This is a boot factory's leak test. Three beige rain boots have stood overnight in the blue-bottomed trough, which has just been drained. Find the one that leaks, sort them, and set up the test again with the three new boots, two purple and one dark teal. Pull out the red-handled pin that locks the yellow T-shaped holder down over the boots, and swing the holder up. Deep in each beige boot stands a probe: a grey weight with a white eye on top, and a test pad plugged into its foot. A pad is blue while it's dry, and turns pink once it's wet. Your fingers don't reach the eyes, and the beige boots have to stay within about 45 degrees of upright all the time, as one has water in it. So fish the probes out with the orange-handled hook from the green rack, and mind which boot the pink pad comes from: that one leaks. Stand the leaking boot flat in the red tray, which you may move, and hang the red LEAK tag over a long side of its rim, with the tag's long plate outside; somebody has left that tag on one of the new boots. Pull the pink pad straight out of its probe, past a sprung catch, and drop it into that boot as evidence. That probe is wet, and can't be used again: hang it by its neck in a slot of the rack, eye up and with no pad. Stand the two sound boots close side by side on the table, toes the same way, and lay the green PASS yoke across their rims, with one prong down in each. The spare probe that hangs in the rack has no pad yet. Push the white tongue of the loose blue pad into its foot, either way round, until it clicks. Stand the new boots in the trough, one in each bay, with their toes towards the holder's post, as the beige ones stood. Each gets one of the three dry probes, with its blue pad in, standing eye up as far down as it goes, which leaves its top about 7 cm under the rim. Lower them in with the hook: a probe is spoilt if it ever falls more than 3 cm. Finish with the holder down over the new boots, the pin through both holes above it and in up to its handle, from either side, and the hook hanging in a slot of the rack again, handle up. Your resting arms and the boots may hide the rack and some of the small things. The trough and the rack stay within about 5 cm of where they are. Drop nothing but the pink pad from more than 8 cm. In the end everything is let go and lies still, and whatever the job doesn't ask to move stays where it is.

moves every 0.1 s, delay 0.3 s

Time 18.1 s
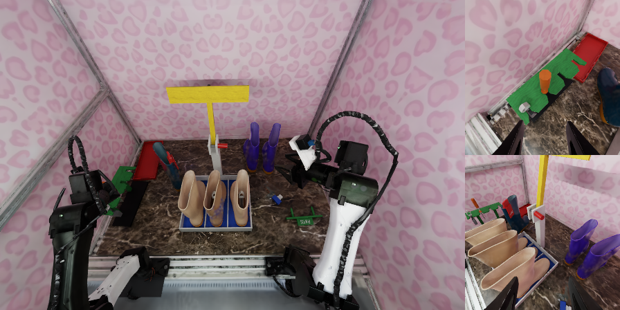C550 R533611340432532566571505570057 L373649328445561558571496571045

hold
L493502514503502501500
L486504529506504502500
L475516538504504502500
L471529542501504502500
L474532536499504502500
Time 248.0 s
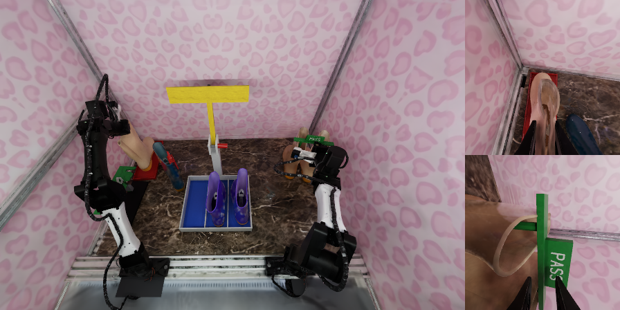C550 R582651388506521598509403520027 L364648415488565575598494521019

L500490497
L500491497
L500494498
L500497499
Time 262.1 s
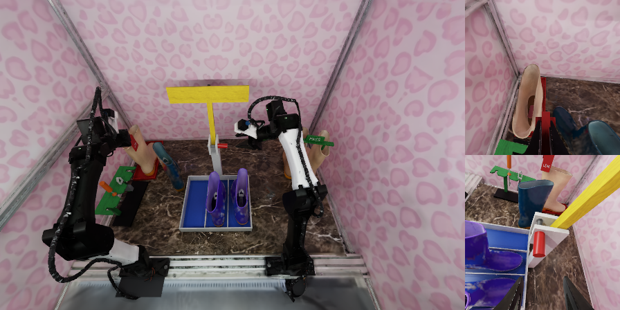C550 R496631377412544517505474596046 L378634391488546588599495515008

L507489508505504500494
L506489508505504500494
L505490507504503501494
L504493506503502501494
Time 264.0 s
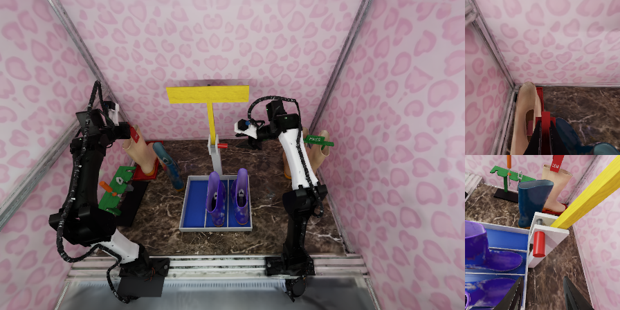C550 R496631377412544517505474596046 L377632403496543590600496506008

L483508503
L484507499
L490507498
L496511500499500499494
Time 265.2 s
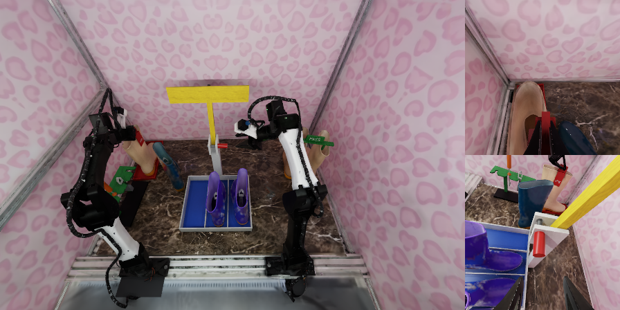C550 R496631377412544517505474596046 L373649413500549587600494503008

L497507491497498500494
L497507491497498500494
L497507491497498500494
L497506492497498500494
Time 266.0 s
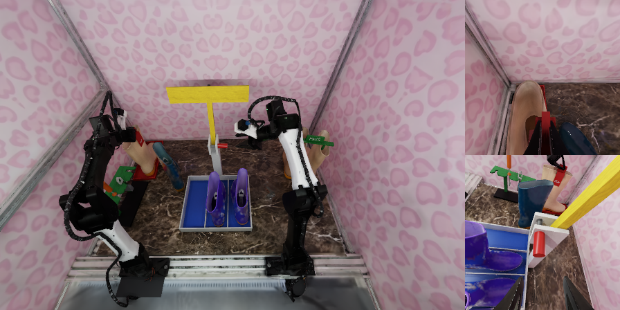C550 R496631377412544517505474596046 L373649412499547588600495503008

L499506497
L499506497
L499506497
L499506498
L499506499
L499505499
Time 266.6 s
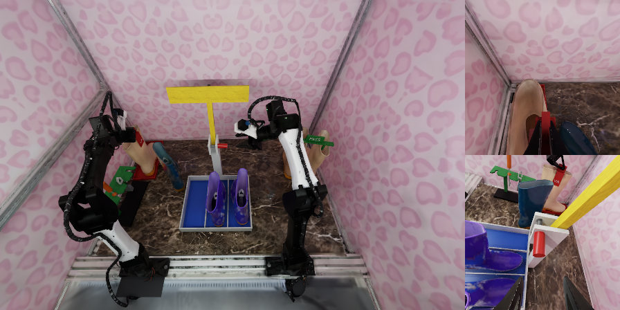C550 R496631377412544517505474596046 L373649412499547588600495504008

L499505499
L499504500
L499504500
L499504500
L499504500
L499504500
L499504500
L499504500
L499504500499500500528
L499503500499500500528
L500501501500500500520
L502496504
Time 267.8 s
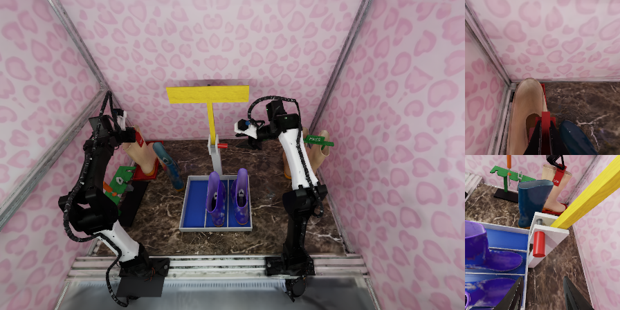C550 R496631377412544517505474596046 L373649411499548588600495504011

L504496504502502500500
L504497504502502500500
L503497504502502500500
L502497504
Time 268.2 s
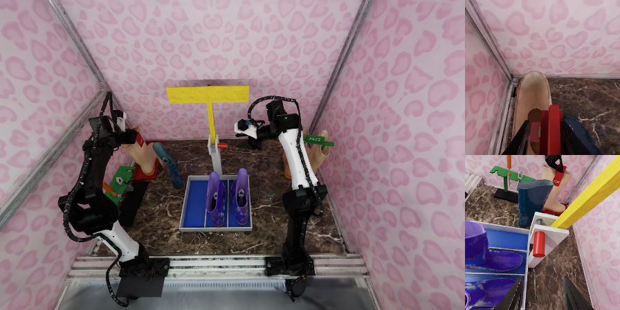C550 R496631377412544517505474596046 L371651410497551586600495506034

L500492491501500500500
L499487477499500499500
L502482465498494500500
L505478454497488500500
L520475448497481501500
L533471448499475502500
L549472448501473502518
L551476448502470501518
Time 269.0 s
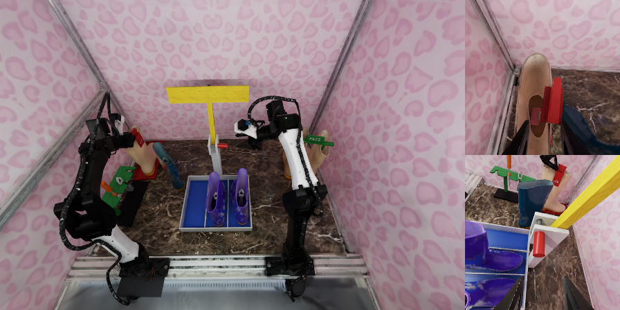C550 R496631377412544517505474596046 L372651400492557582599495513034

L545482446502466501529
L541485445502463502521
L539484447504466503521
L538476450508469504511
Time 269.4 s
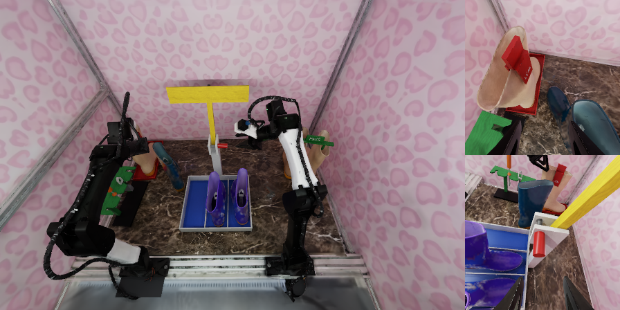C550 R496631377412544517505474596046 L393647385478562575595499530055

L536475467510477502509
L535479480510485499500
L516484490509489499500
L501485494508491499500
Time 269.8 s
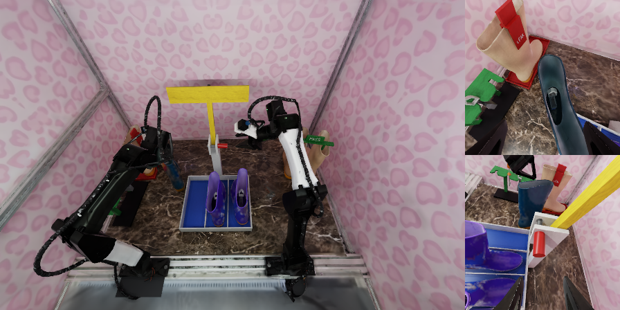C550 R496631377412544517505474596046 L415645370460563567587503549081

L492485497508493499500
L493483499508495499500
L495484501508496498500
L496485501507497499500
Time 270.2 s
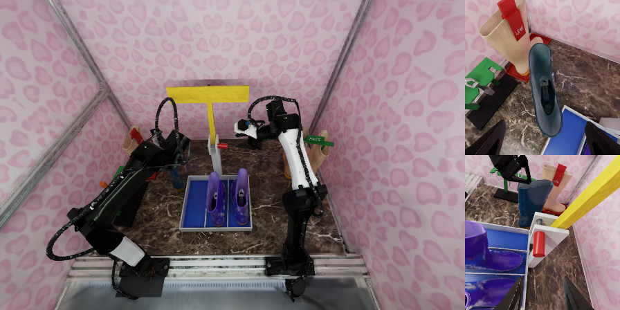C550 R496631377412544517505474596046 L423645366455561565583503555084

L497486501506498499500
L498489500505499499500
L499493500504499499500
L500495499
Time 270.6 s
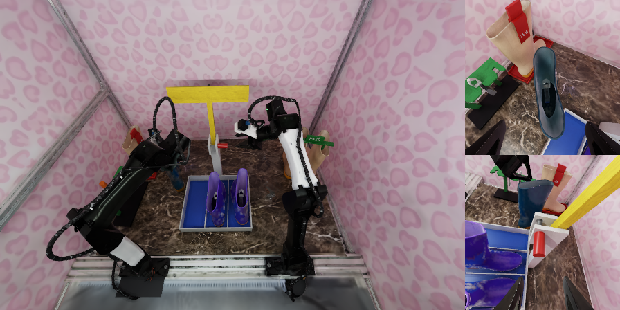C550 R496631377412544517505474596046 L421643366453559565581501558084

L500496499
L501498499
hold
L501502500
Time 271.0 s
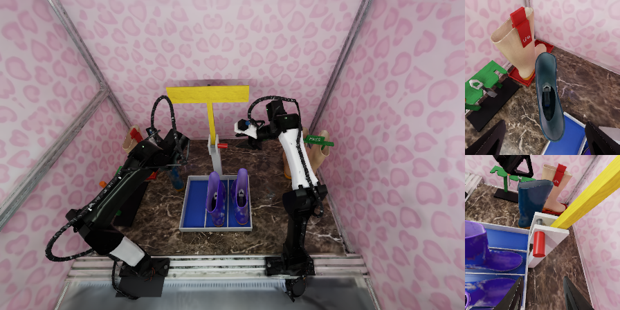C550 R496631377412544517505474596046 L421641366452557566581499559084

L501502500
L500502500
L500503500
L500503500
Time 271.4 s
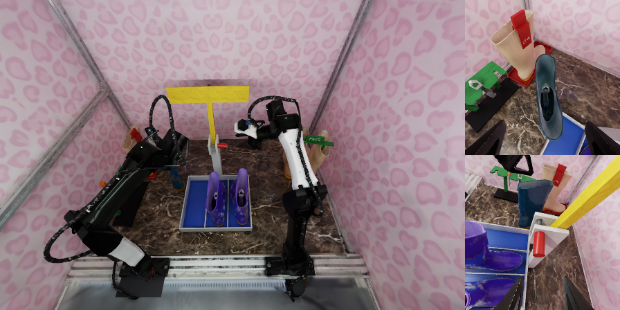C550 R496631377412544517505474596046 L421640366453557567581497559084

L500503500
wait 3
L499510509493504496500
L498520518488506491500
L490529531483506488500
L486534541481506487500
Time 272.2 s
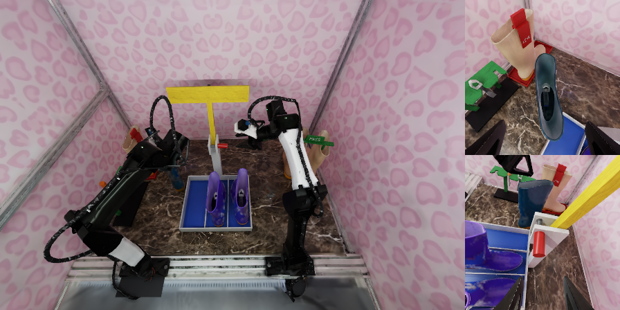C550 R496631377412544517505474596046 L421641366453557567581498559084

L487536544484506489500
L489535542487506490500
L493531535492506493490
L494525533496504494490
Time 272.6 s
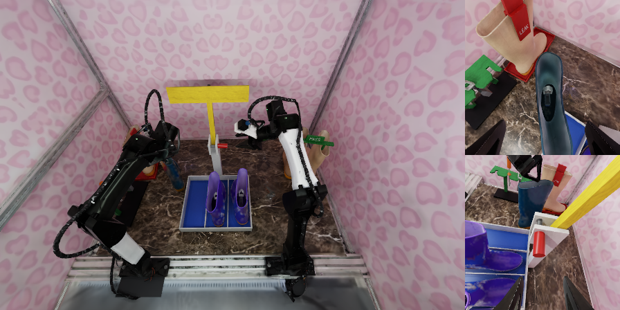C550 R496631377412544517505474596046 L414648374458570558580498560084

L494524525497503496486
L493528519496502498492
L496524513496502499495
L499518509497503499500
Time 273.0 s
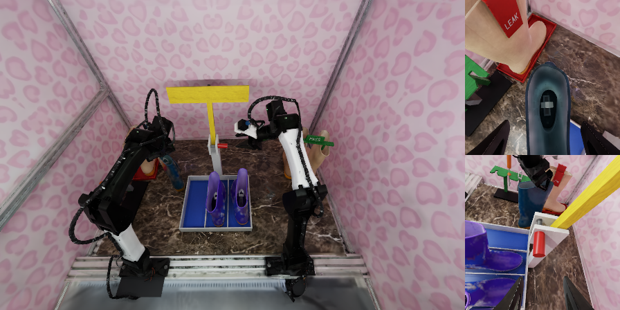C550 R496631377412544517505474596046 L409657383463577552580499560073

L502511508498503498500
L501509507498502498500
L501507506
L500507505
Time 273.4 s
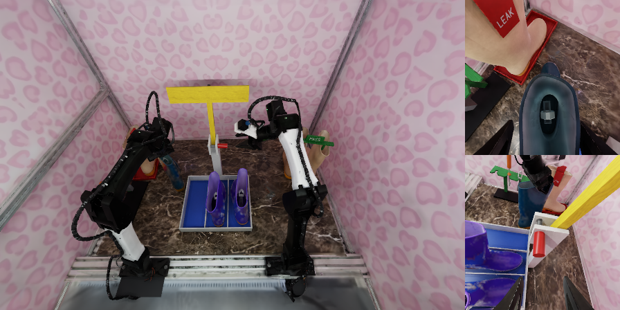C550 R496631377412544517505474596046 L407662386463578551580500559067

L501506505
L501503504
L501500503
L501497502
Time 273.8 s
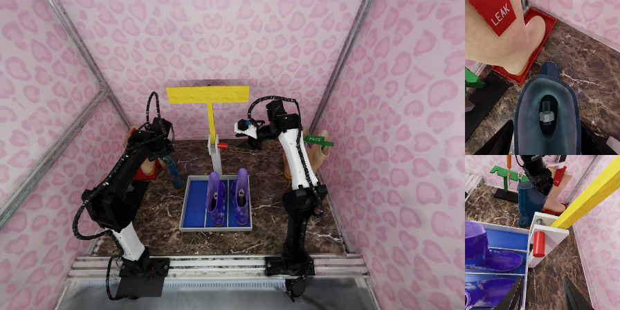C550 R496631377412544517505474596046 L407663386464579550581500559067

L500497501
L499498500
hold
hold
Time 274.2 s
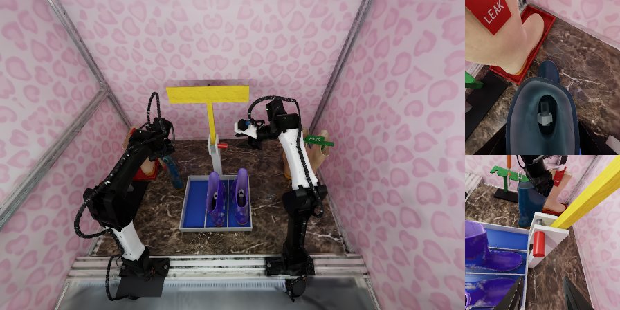C550 R496631377412544517505474596046 L408664387465580550581499558067

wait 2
L500500499500500501460
L500500499500500501460
L500500499500500500460
L501500500500500500471
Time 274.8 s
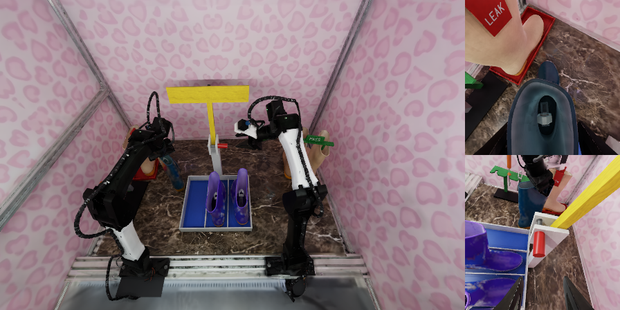C550 R496631377412544517505474596046 L408664387465579550581499558058

L501500499500500500479
L501500499500500500479
L501500500500500500479
hold
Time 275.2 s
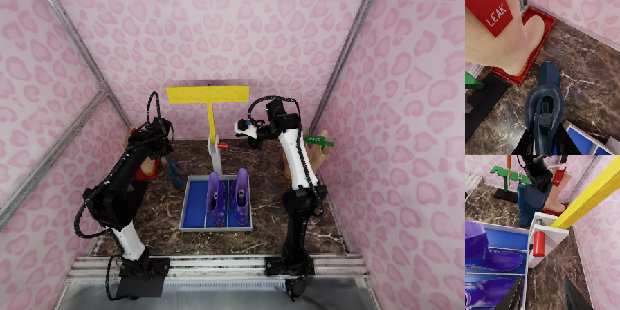C550 R496631377412544517505474596046 L407664387465579550581500558023

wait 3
L499495495498500500490
L498490491496500501490
L498480489495500500490
L497471488495500500490
L497460489
L497452493502499499490
L497451501508499499490
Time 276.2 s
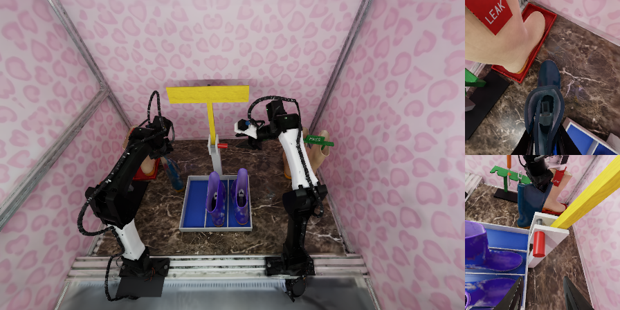C550 R496631377412544517505474596046 L408663387465582546582502558023

L497454508512499498490
L496468506510499499490
L495479503507498500490
L495485501505498501490
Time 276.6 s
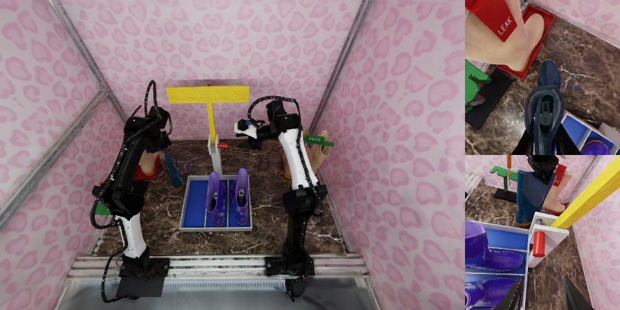C550 R496631377412544517505474596046 L409652386468583545582501557023

L495486500505498501490
L496483503507499500490
L496480504509499500490
L496481504509499500490
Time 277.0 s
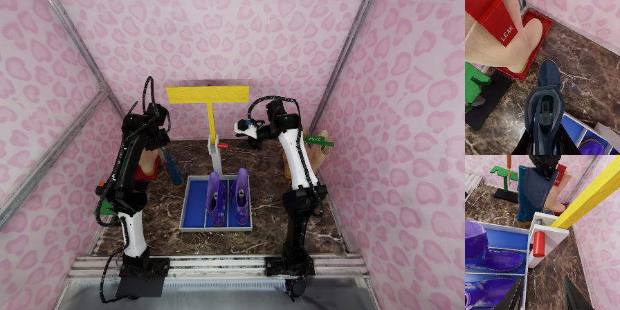C550 R496631377412544517505474596046 L409650387468583545582501557023

L496481504508499500490
L497482502507499500490
L497484500506499500490
L505489494504504501490
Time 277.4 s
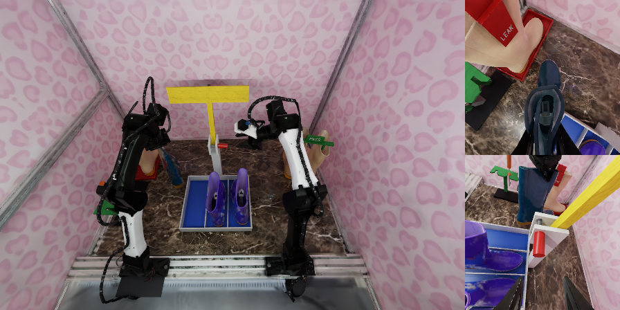C550 R496631377412544517505474596046 L409650387468583546582500557023

L514492488502510501490
L527490474501518501490
L538485464500524500490
L548484457500528499490
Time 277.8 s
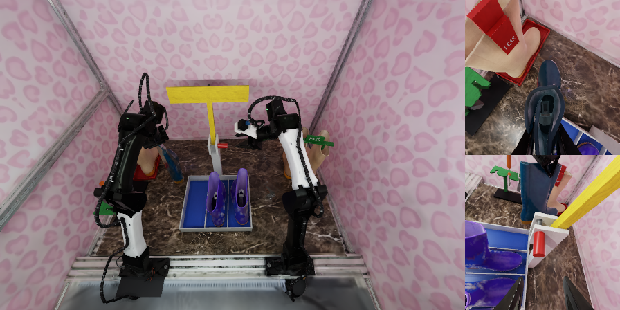C550 R496631377412544517505474596046 L408646387468580551582496557023

L551485454500529498490
L547492457499525498490
L542497460498521498490
L537505466498514499490
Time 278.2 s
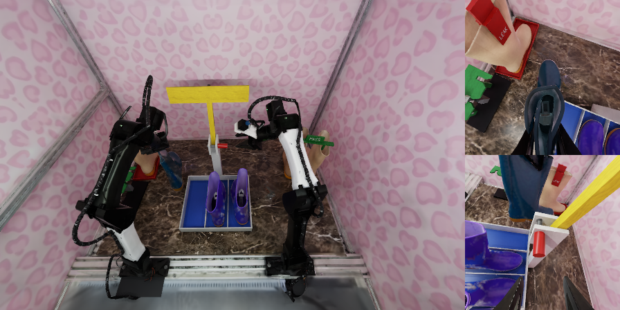C550 R496631377412544517505474596046 L417640375477579557592498539023

L534512467497509499490
L536514465496509500490
L537512463497510499490
L531509469498509499490
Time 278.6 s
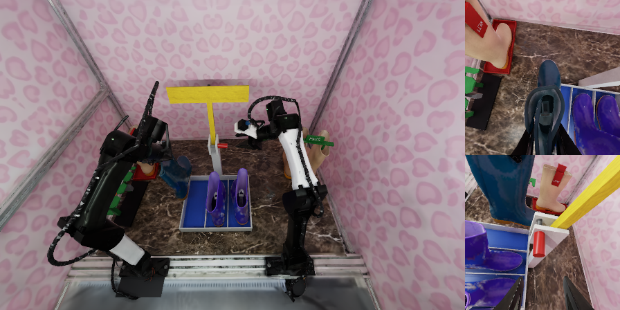C550 R496631377412544517505474596046 L428636361491578562598496520023

L524508474498508500490
L514507488498503500490
L508508496
L505510501498499502490
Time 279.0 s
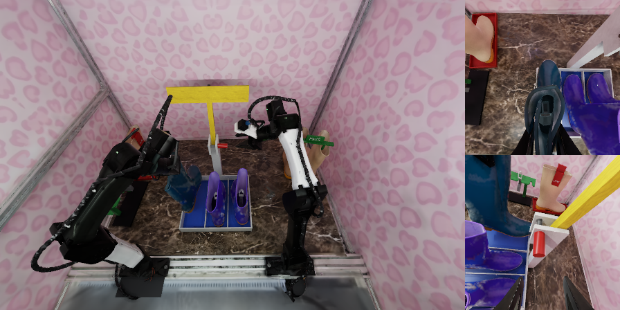C550 R496631377412544517505474596046 L439638349500579561600495506023

L504510501498499502490
L504510501497500502490
L505509501
L505507501
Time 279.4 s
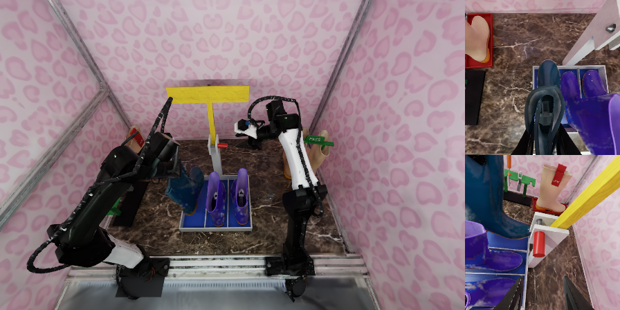C550 R496631377412544517505474596046 L441637347502578562600495504023

L505507501
L505507501
L504507501
L503506501
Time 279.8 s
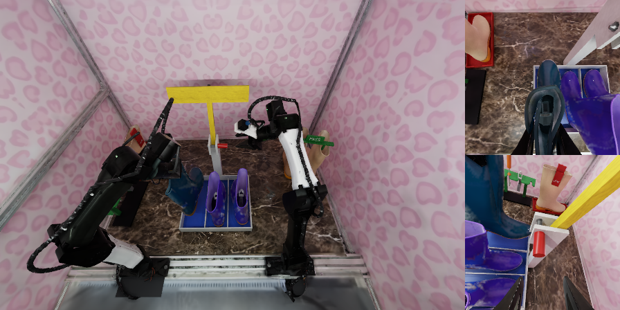C550 R496631377412544517505474596046 L441638347501579562600495505023

L501503500
hold
hold
hold
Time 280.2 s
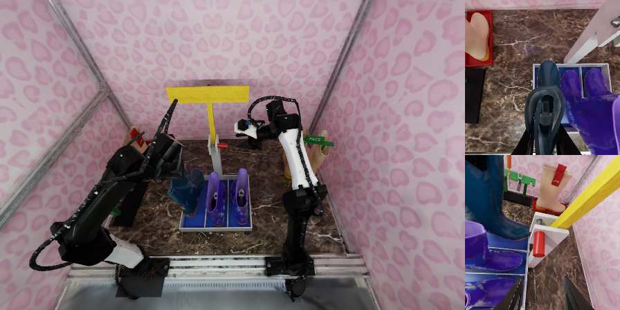C550 R496631377412544517505474596046 L442640347500580560600496505023

L502504498500500501490
L503510497500500502490
L504515497501500503490
L503514497502499503490
L500507499505499502490
L499501500507498501490
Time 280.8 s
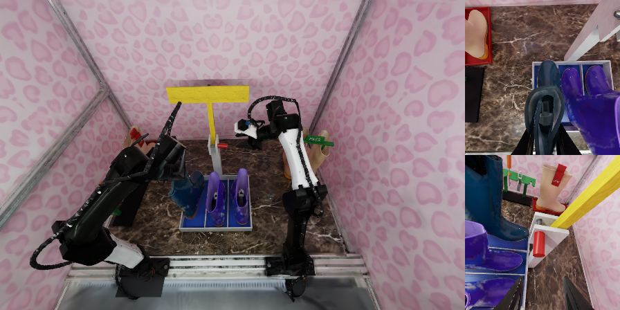C550 R496631377412544517505474596046 L443643346499581558600498504023

L496495501507498500490
L494491501507498500490
L493489501506498500490
L492489501505498500490
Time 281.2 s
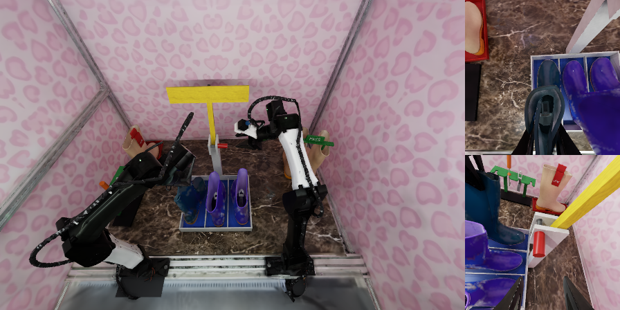C550 R496631377412544517505474596046 L446650345497583556600502502023

L491497500505498500490
L491504500504498500490
L489511500504498500490
L490514501503499501490
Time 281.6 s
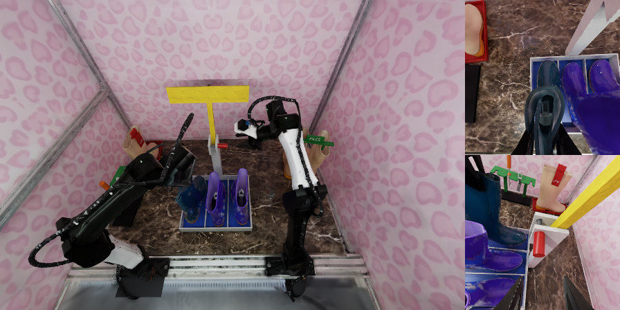C550 R496631377412544517505474596046 L446650346497581558600502503023

L491514503503499500490
L493512504504499499490
L494504505504499499490
L496503505504500499490
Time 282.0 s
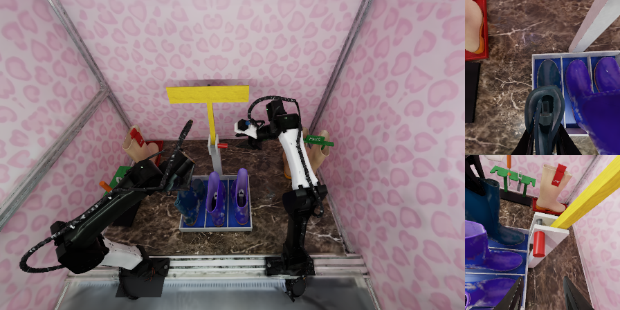C550 R496631377412544517505474596046 L444656344496581558600503503023

L497502505504500499490
L496504504504500499490
L495503504503500500490
L495502504
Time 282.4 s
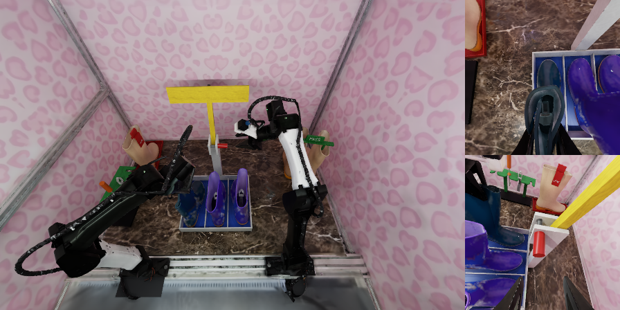C550 R496631377412544517505474596046 L443660344496581558600502504023

L496502504
L496504503
L497506504
L497506504
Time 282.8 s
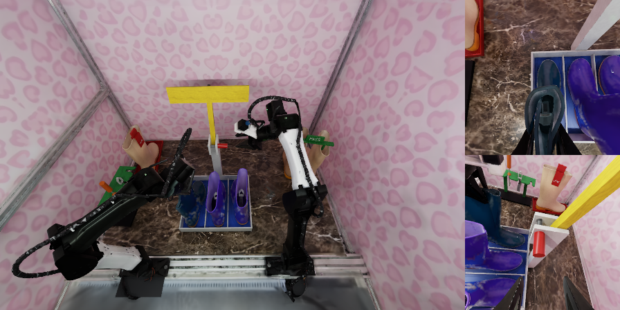C550 R496631377412544517505474596046 L443662344497580559600501504023

L498506503
L498506503
L498506503
L498506503
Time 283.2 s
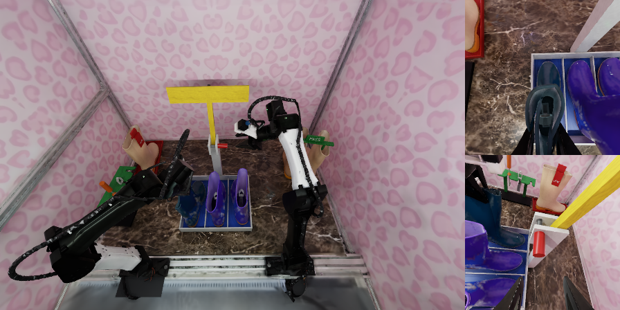C550 R496631377412544517505474596046 L443662344497579561600500504023

L498506503
L498506503
L498506503
L499506503
L498506503
L498506503
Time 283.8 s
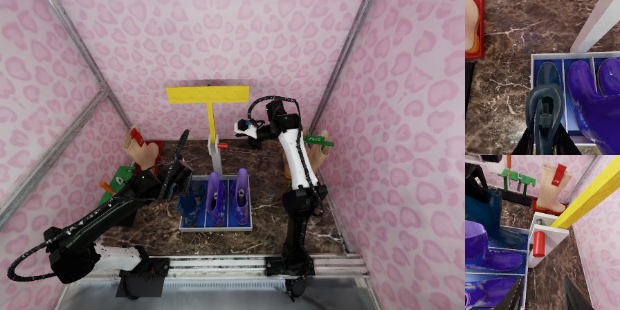C550 R496631377412544517505474596046 L442662344498579562600500504023

L498506502
L498506501
L498506501
L498506501498499502540
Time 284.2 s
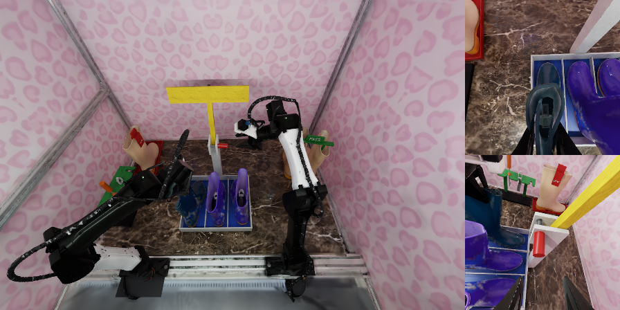C550 R496631377412544517505474596046 L442662345498578562600500503022

L498506501498499502540
L498507500498499503537
L498508496496500503509
L499509493495501503505
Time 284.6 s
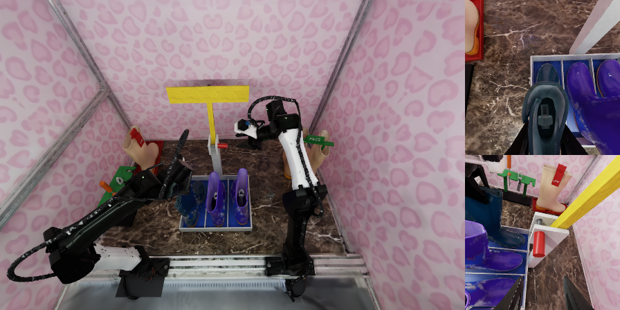C550 R496631377412544517505474596046 L443662346498578563600499504045

L498507492495502502500
L498506492496501502500
L498504493496501501500
L500503495497501500500
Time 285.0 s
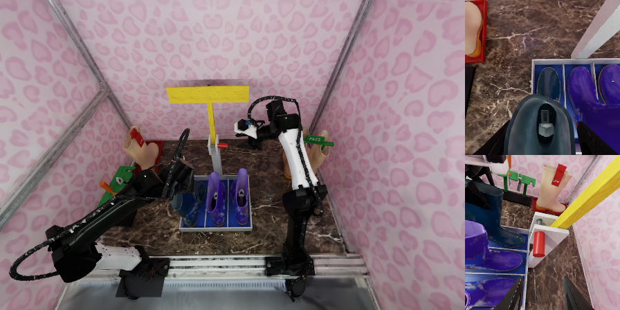C550 R496631378412544517505474596046 L442662347496577564600500506068

L500502496
L500502496
L500502496
L497490488497501502500
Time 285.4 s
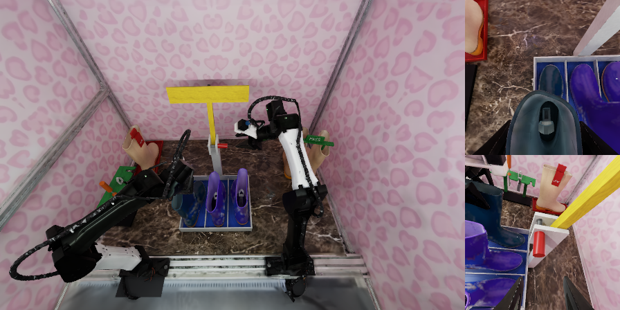C550 R496631378412544517505474596046 L442663346495578563600502506068

L493478480496500504500
L501460485501504499500
L511448496508506492500
L514438514518513482500
L515431527527521476500
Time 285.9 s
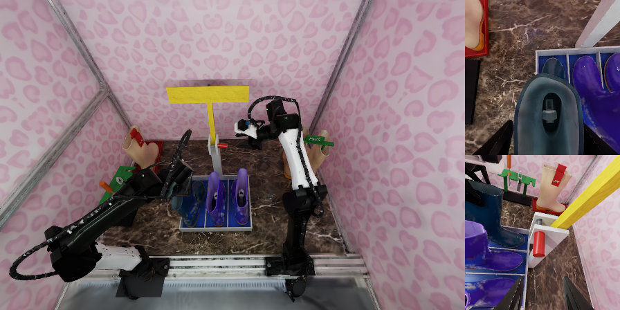C550 R496631377412544517505474596046 L441660342495581559600504503068

L507424540536526472500
L502419549544528471500
L502422554547529473495
L504422557549531474495
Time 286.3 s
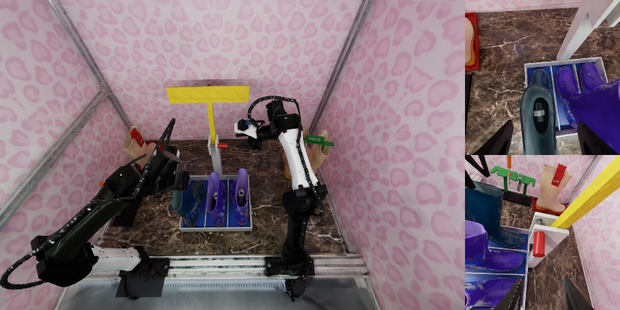C550 R496631378412544517505474596046 L442646345514572567599488492068

L505421555548533474492
L504418549548535474495
L502415542544540475493
L499415534539543476495
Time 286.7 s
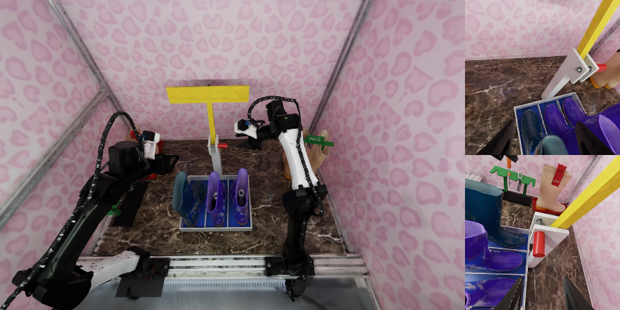C550 R496631378412544517505474596046 L435633362541540582590468470063

L495415527531544480500
L493410518527543484500
L492418512525534489500
L491435510521524493500
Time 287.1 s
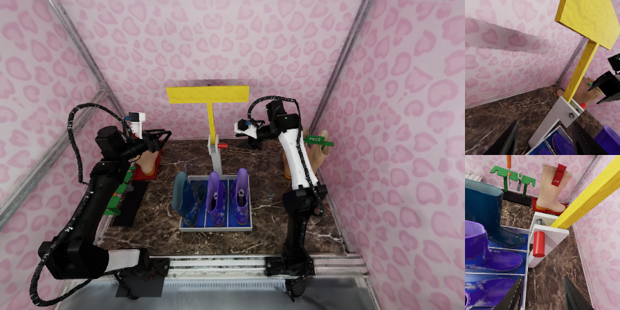C550 R496631378412544517505474596046 L431620384569503572566456439056

L496457498516514497500
L499471491512508499500
L501479485509504500500
L500481488509501500500
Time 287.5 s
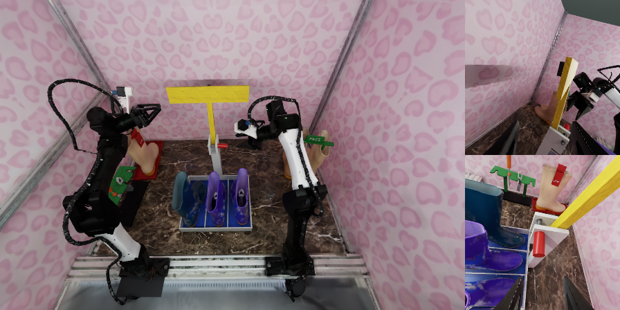C550 R496631378412544517505474596046 L427602397586481547537460416056

L499485492508500500500
L498487494507499500500
L498488495507499500500
L498492498505499500500
